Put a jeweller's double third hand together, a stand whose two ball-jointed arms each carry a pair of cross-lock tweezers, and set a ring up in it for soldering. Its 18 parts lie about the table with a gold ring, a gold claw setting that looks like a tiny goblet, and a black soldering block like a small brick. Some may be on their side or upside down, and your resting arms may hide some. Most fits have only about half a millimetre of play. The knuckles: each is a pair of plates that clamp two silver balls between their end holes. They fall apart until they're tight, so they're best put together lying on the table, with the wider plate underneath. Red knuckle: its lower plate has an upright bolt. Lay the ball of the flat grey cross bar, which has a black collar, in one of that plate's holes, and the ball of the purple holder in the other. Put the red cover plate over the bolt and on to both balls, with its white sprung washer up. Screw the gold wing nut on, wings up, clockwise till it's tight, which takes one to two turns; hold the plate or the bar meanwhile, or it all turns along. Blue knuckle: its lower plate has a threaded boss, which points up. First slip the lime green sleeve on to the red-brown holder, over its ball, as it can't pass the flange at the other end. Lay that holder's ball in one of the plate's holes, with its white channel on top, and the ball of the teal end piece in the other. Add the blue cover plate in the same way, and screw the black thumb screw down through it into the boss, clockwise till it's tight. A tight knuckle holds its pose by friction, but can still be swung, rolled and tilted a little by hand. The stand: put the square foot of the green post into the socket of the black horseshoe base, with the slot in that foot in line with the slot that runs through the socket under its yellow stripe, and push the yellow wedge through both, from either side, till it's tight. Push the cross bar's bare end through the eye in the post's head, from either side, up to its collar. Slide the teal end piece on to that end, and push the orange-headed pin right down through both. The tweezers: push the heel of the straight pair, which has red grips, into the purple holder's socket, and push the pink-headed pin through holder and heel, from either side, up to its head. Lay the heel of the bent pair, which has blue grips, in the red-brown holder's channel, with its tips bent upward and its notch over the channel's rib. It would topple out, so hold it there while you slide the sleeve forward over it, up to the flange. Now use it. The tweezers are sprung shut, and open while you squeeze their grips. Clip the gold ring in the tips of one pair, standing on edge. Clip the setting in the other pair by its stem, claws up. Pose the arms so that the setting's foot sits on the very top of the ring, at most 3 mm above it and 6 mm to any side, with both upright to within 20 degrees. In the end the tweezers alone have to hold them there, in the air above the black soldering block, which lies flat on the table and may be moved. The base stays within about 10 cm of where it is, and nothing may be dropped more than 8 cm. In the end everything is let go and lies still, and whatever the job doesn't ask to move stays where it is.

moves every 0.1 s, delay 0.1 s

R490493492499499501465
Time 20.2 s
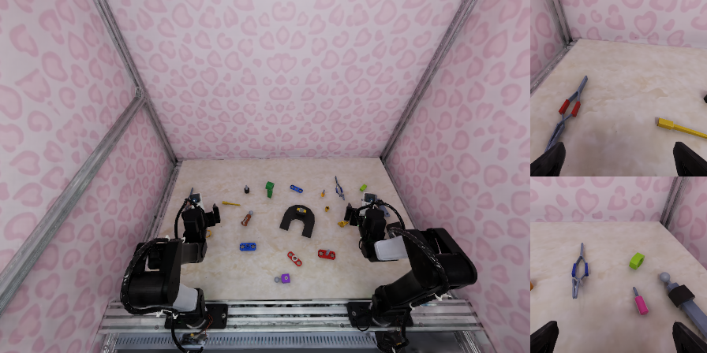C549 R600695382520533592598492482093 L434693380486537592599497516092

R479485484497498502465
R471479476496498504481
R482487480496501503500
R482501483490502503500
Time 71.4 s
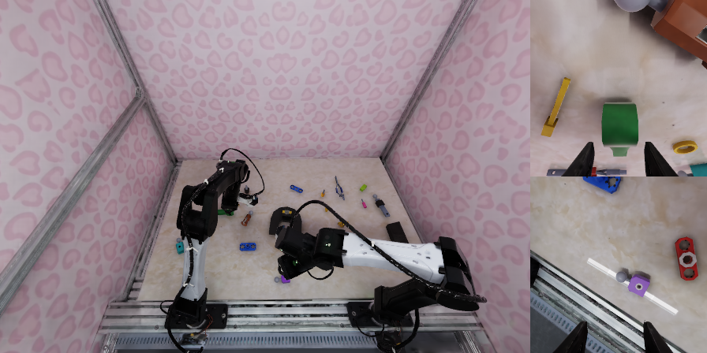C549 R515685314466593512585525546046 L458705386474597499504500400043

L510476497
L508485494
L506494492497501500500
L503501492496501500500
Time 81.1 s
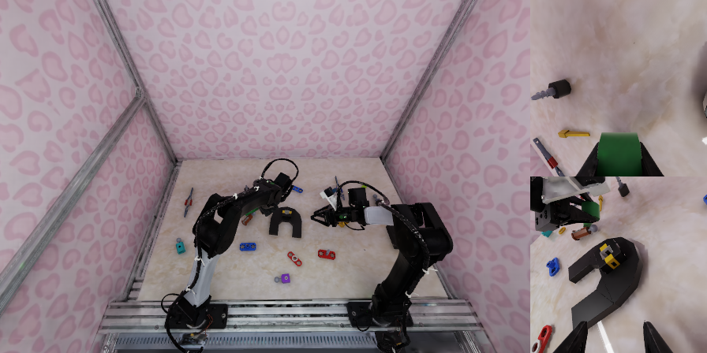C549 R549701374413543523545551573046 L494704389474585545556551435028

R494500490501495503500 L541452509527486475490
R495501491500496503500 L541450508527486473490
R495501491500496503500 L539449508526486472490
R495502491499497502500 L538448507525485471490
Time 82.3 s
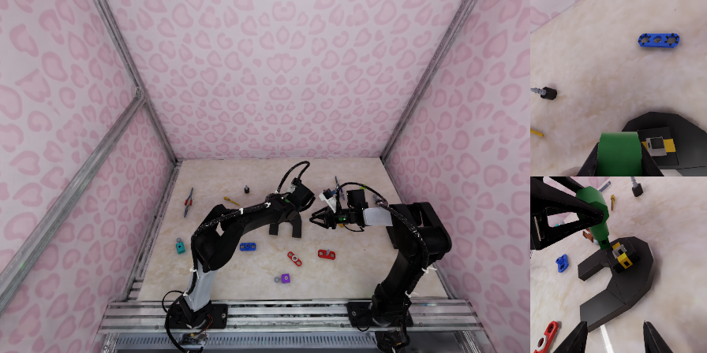C549 R547701371410540520539551576046 L518692384494571570591532475028

L519456505513496480490
L515460506513496482490
L515463506512497483490
L517466505512497483490
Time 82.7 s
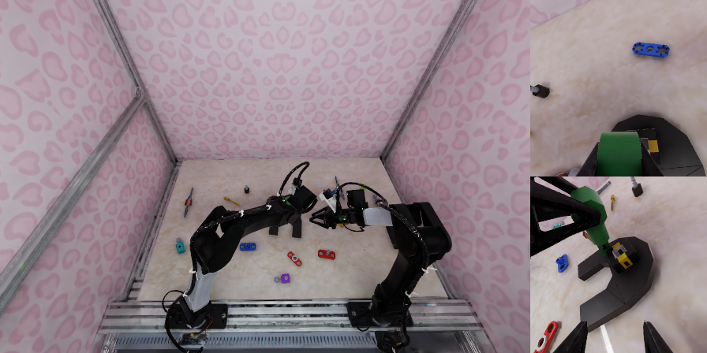C549 R547701371410540520539551576046 L520691383497569572595526480028

L520467504512498483490
L521467504512499483490
L522465505511500483490
L522465505510501484490
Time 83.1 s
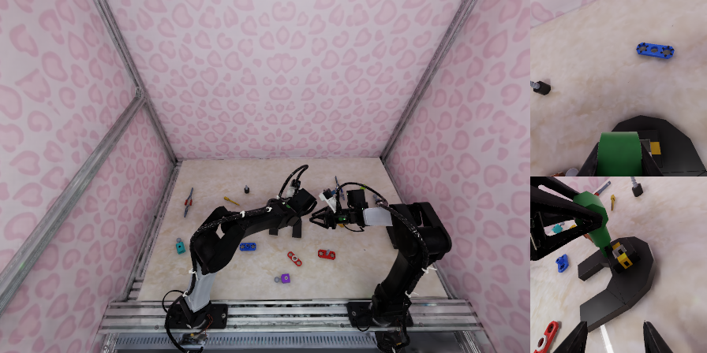C549 R547701371410540520539551576046 L519692383495567574595525484028

L522465505509501484490
L522465505509501484490
L522465505509501484490
L522465505509502484490
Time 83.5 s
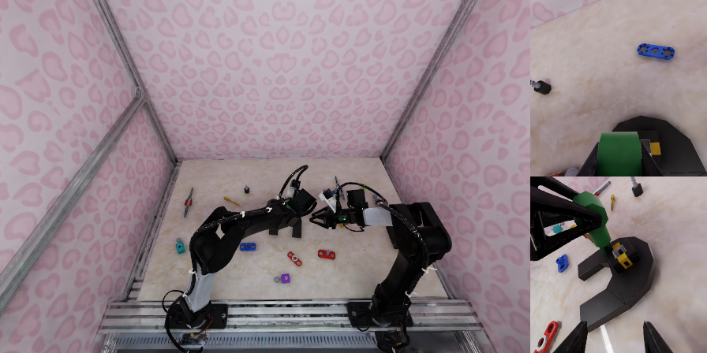C549 R547701371410540520539551576046 L519692383495567574596524484028

L522466505509502485490
L522468505509502486490
L520476505507502488490
L518485505505502491490
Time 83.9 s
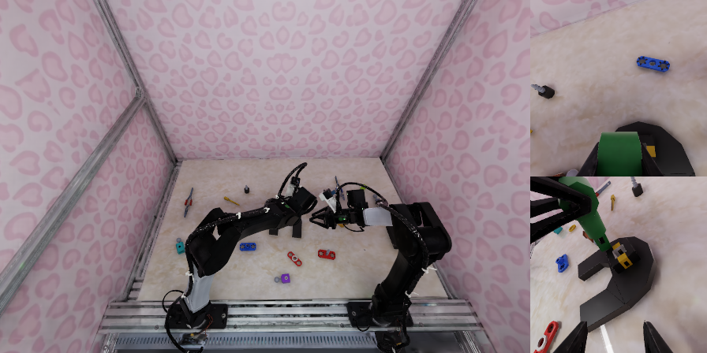C549 R547701371410540520539551576046 L522686383501563578597517485028

L504495506502500498490
L490500508501497503490
L487502507500497504490
L487504506500497505490
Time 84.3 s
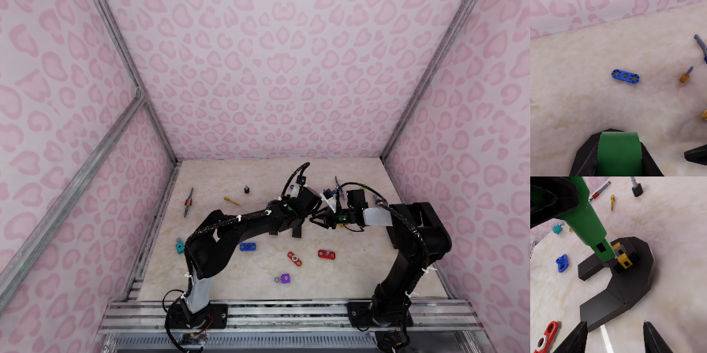C549 R547701371410540520539551576046 L529683382510560579598508481028

L489504504500498505490
L493504502499498504490
L495504500499499504490
L497504499499500503490
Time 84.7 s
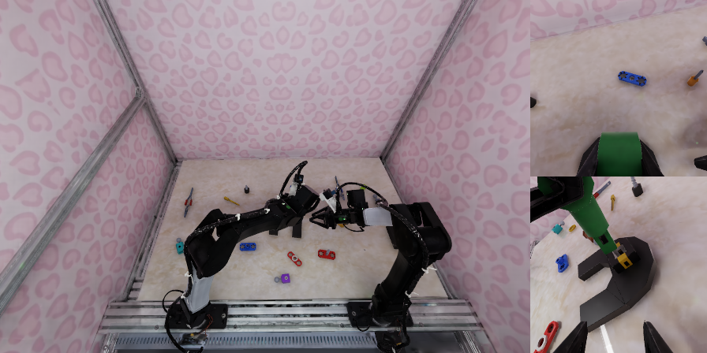C549 R547701371410540520539551576046 L527682384508560580598509484028

L498505499499500503490
L498505499
L499505499
L500504500
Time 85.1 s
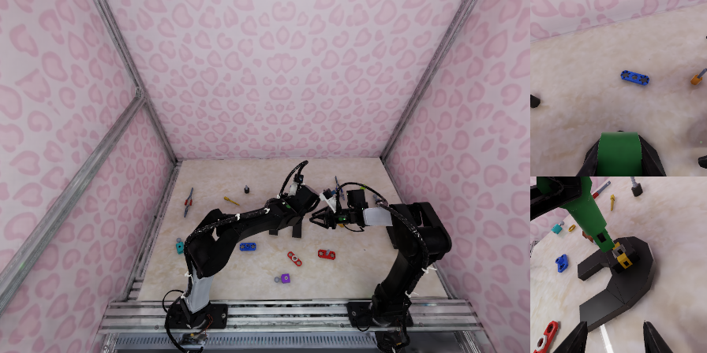C549 R547701371411540520540551576046 L526682384506560580598511484028

L500504500
L501504500
L501503500
L501503500
L501502500
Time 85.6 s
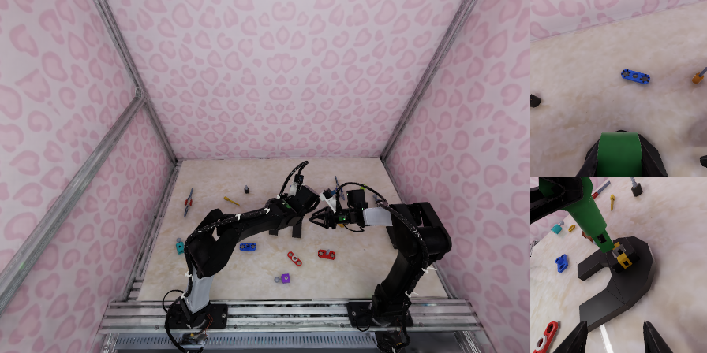C549 R547701371411540520540551576046 L526683384506561579598512484028

hold
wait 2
L498500501502499499490
L497501503503499499490
L497504503503499499490
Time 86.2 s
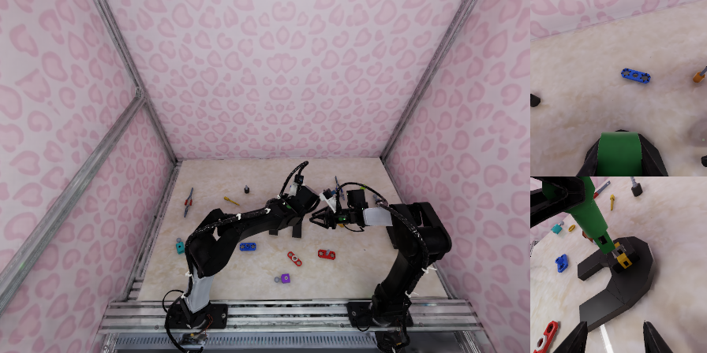C549 R547701371411540520540551576046 L526683384506560579598512484028

L496509502
L496509501
L496509501
L497509501
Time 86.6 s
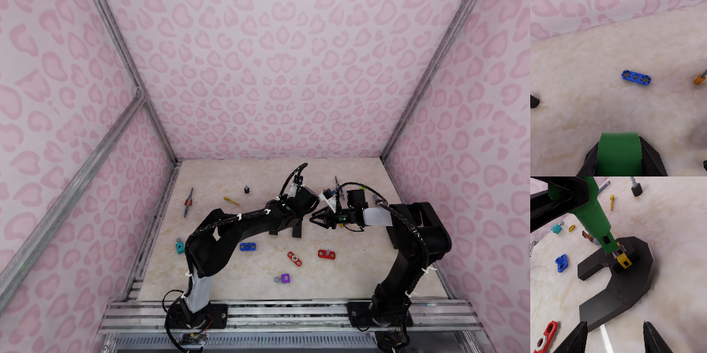C549 R547701371411540520540551576046 L526684384506559580598511485028

L497510500
L497512500
L497510500
L497508500
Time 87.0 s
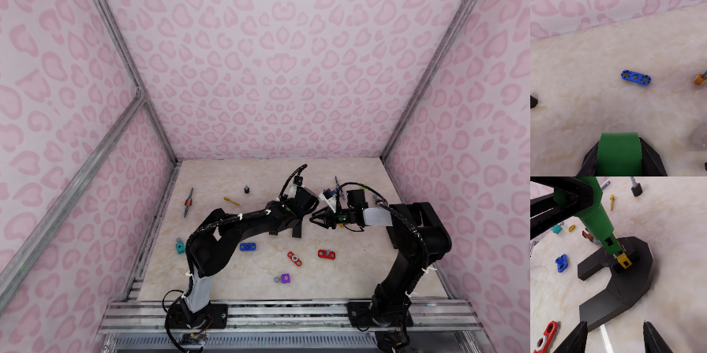C549 R547701371411540520540551576046 L526685384506559581598511485028

L497506499
L497506499
L496506499
L497505499
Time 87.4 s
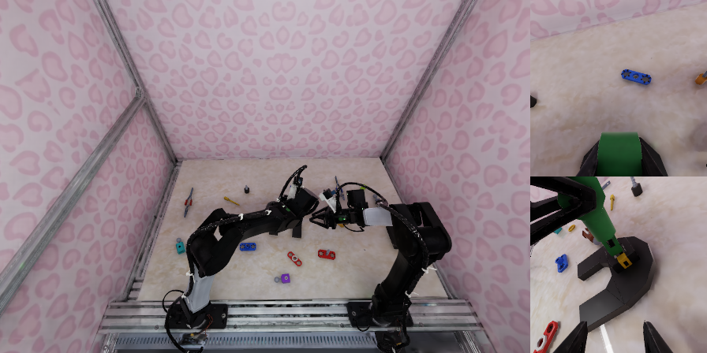C549 R547701371411540520540551576046 L526686384506559581598511485028

L498501500
hold
hold
hold
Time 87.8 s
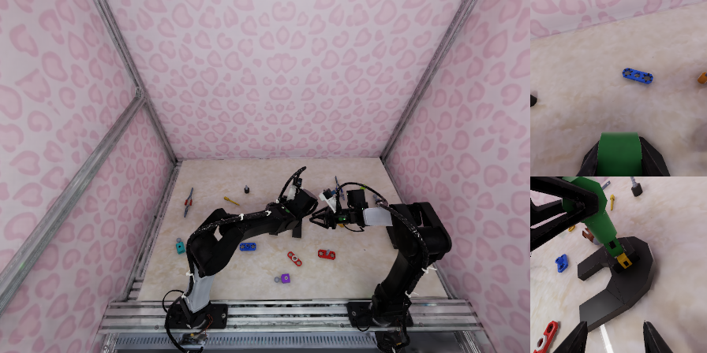C549 R547701371411540520540551576046 L525687385505558581598511485028

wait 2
L500501499
L500503498
L500503498
L500503498
L500503499
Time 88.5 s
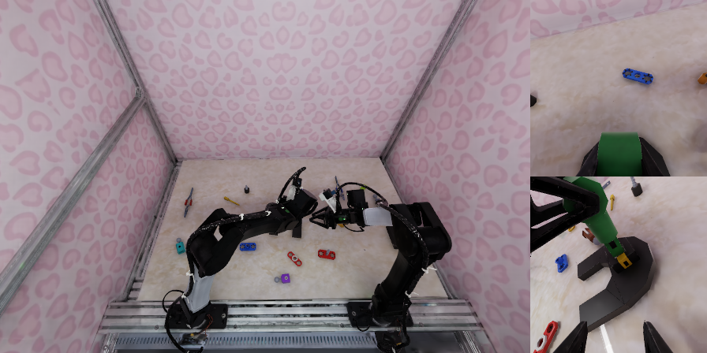C549 R547701371411540520540551576046 L525687385506558581598511485028

L501503499498501501490
L502503500
L503503501
L504503500
L506503500
L506503500
L506503500
L506502500
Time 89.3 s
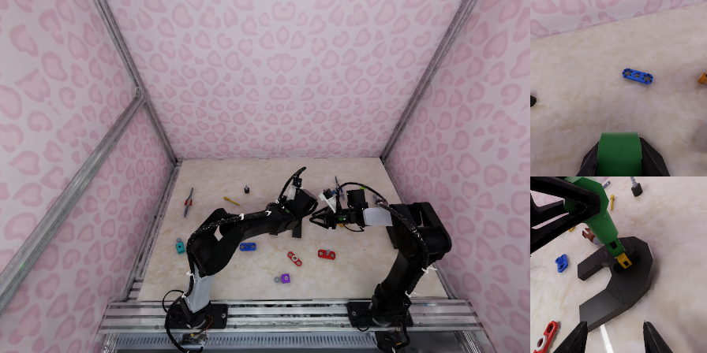C549 R547701371411540520540551576046 L525687385505558581598511485028

L505502500
L504501500
L503500500
L503499500
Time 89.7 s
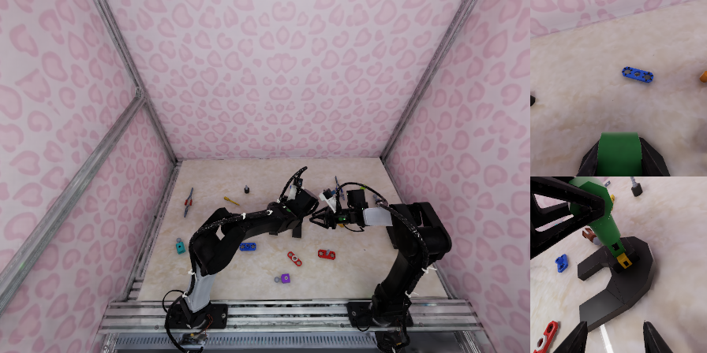C549 R547701371411540520540551576046 L526688385505559581598512485028

L502499500
L502499500
L502499500
L502499500
L502499500
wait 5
L500499500502500498490
L498499499503500497490
L497499498504500495490
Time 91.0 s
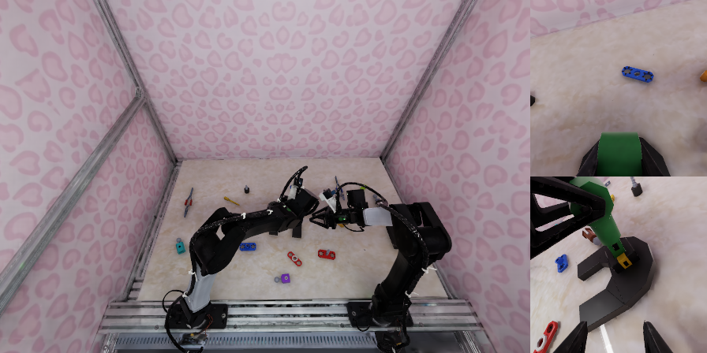C549 R547701371411540520540551576046 L526688385505559580598512485028

L497498497506499493490
L495499496507499492490
L494499495508499491490
L493499495508499490490
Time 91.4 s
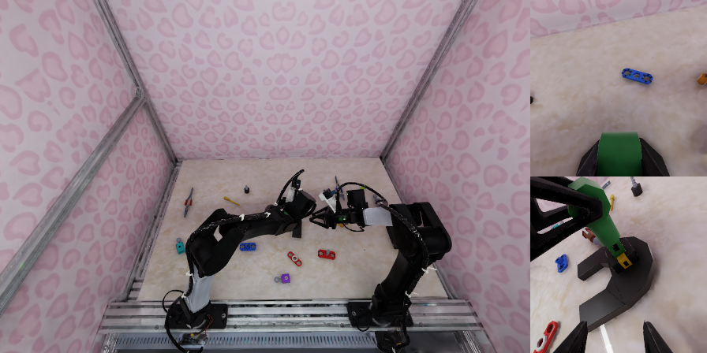C549 R547701371411540520540551576046 L525689384507556583599508486028

L493500494508499490490
L494499496506499493490
L496497497504499495490
L497494498502499497490
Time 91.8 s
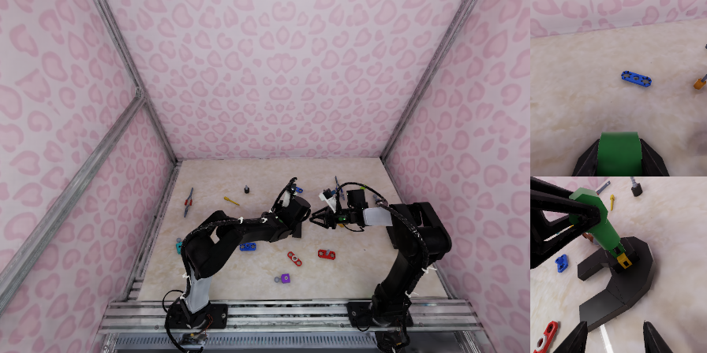C549 R547701371411540520540551576046 L523690383511551586599502486028

L497494498502499497490
L497494498502499497490
L497494498502499497490
L497493498502499498490
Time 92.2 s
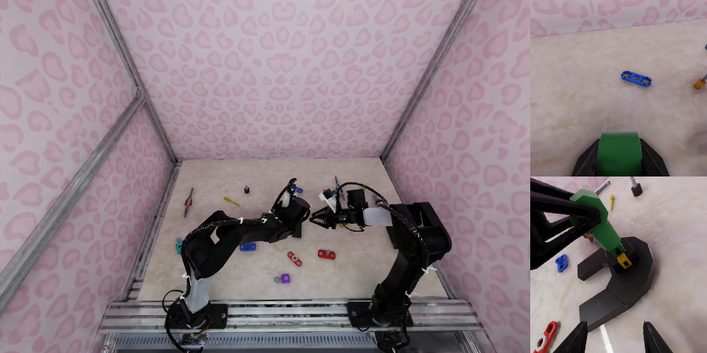C549 R547701371411540520540551576046 L523690383511550586599501486028

L498493498
L498494499
L498495499
L499498499
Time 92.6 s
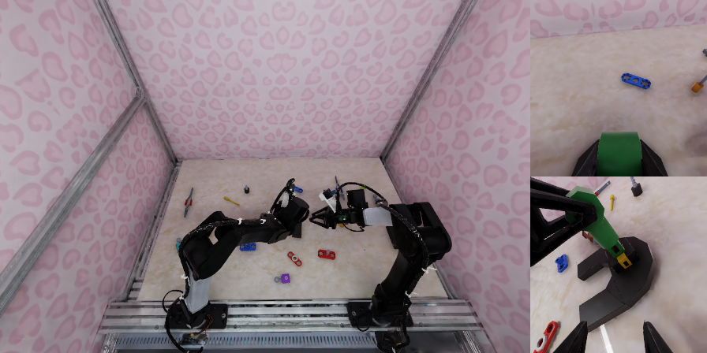C549 R547701371411540520540551576046 L523689383512549586599499487028

hold
hold
hold
L499505499501500500490
L499508499
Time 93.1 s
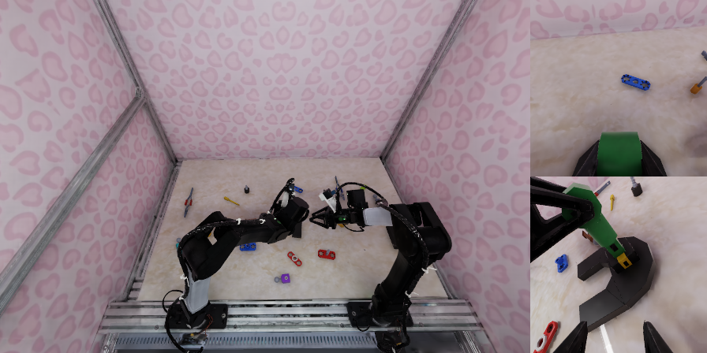C549 R547701371411540520540551576046 L523688383512548587599499487028

L498510500
L498510502
L498512502499500501490
L499513503
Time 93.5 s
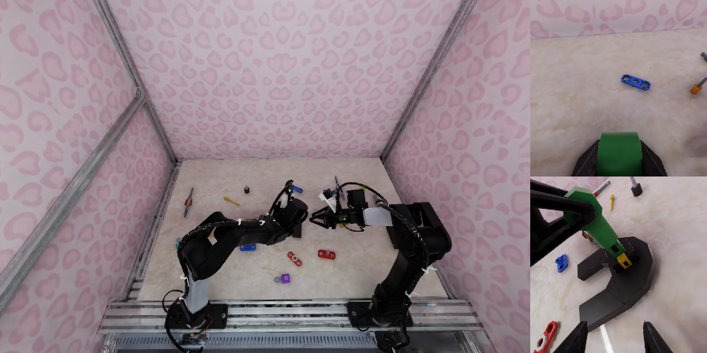C549 R547701371411540520540551576046 L522689383513547587599498487028

L500515502
L501517501
L502519501498500503490
L502521501498500503490
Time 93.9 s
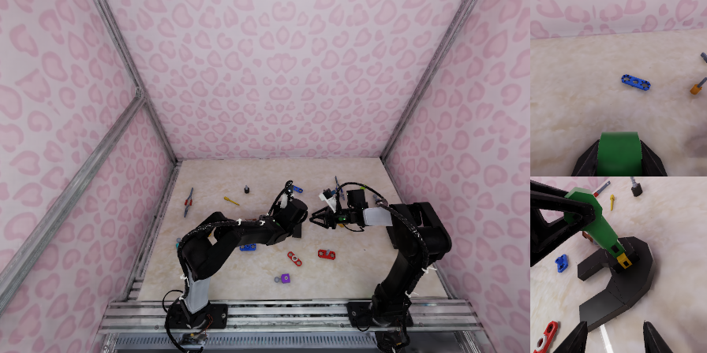C549 R547701371411540520540551576046 L522689383513547587599497487028

L501523500498501503490
L501524499498501503490
L500523499497501503490
L500522499497501504490
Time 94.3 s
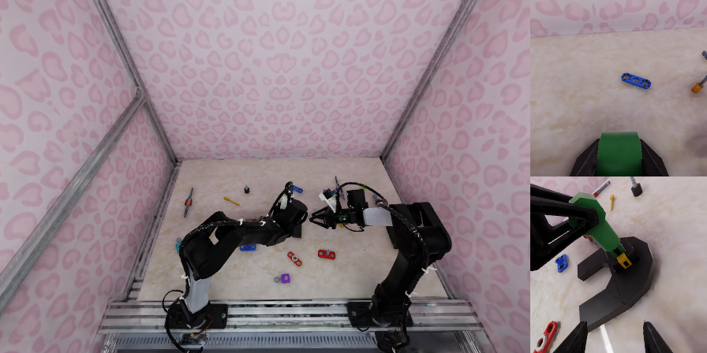C549 R547701371411540520540551576046 L522691383513547587599497487028

L500522499497501504490
L500522499497501504490
L500522499497501504490
L500522499497501504490
L500521499497501504490
L500520499497501503490
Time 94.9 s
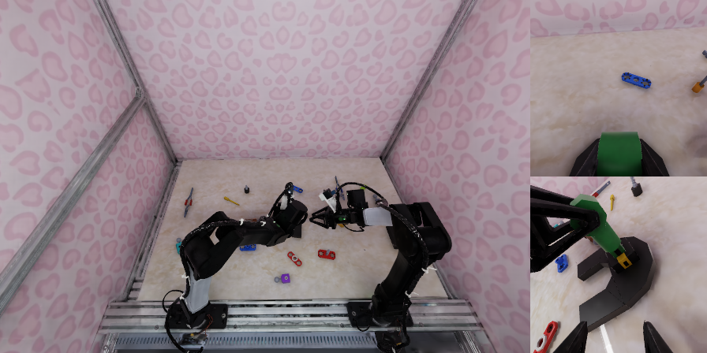C549 R547701371411540520540551576046 L523692383513547587599498487028

L500514498497501502490
L499506498
L499506498
L499506498
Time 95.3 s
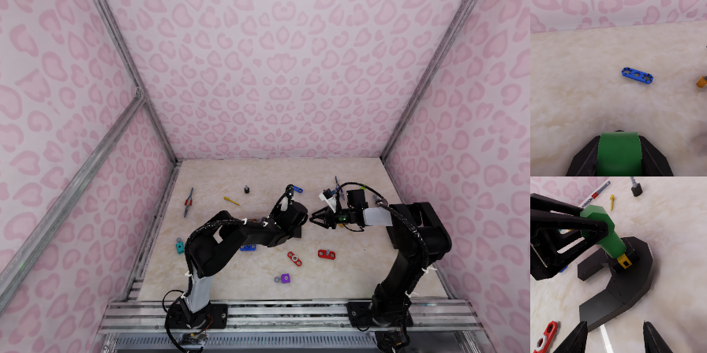C549 R547701371411540520540551576046 L523695383512548587599499487028

L499506498
L499506498
L498506498
L498505498
L498505498
L498505498
L499505498
L499505498
L498502500499500501490
L498499502500499500490
L498499501
hold
L500500500500500500514
L500500500500500500512
L500500500500500500511
L501490504503498498500
L503483507506498495500
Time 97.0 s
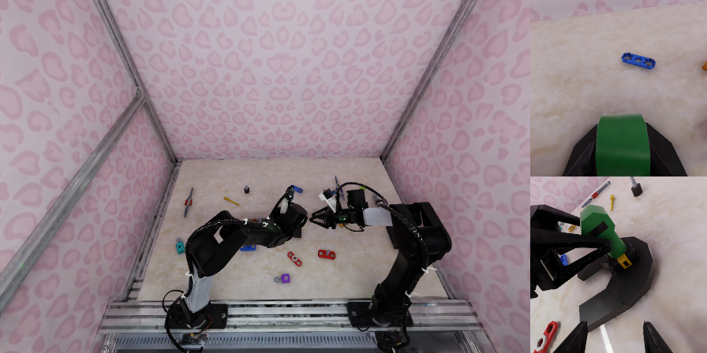C549 R547701371411540520540551576046 L522699381512553584599502484039

L503483508506498495500
L503479500506498495500
L502478493505498496500
L500478488504498497500
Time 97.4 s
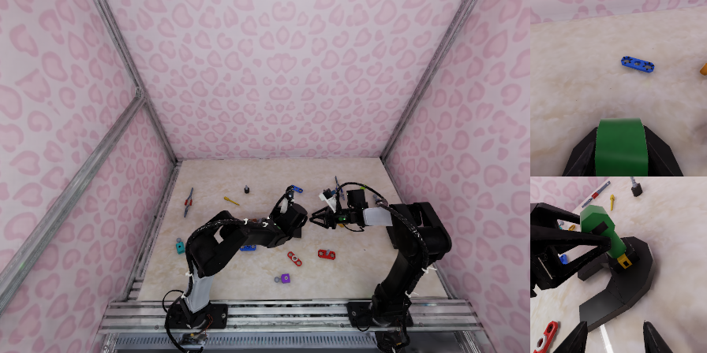C549 R547701371411540520540551576046 L522698381512551585599501485039

L500479489503499497500
L498481489502499498500
L496485490
L495488488
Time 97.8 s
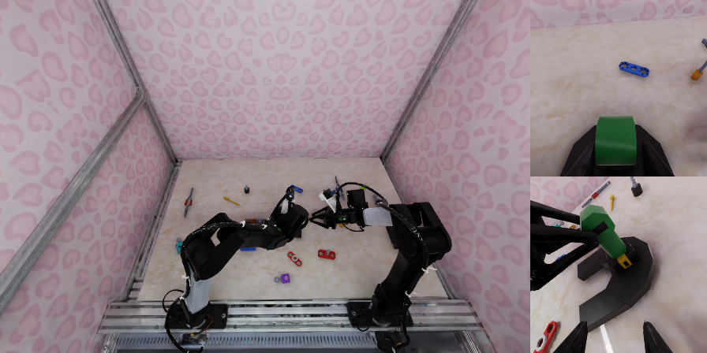C549 R547701371411540520540551576046 L523694379513549586599498486039

L496488488
L496487488
L495486489
L495488490
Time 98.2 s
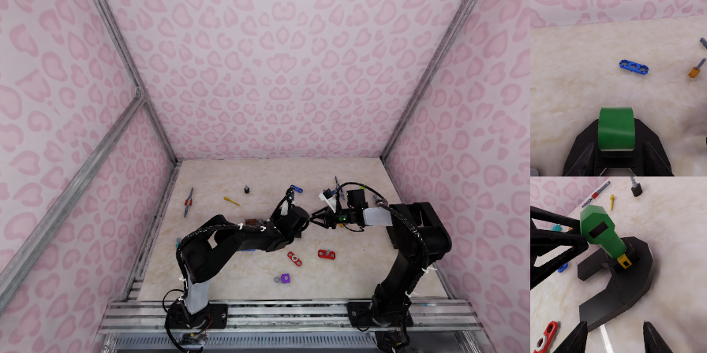C549 R547701371411540520540551576046 L522693376513550586599499486039

L496489493
L497492495
L497493496
L497492496
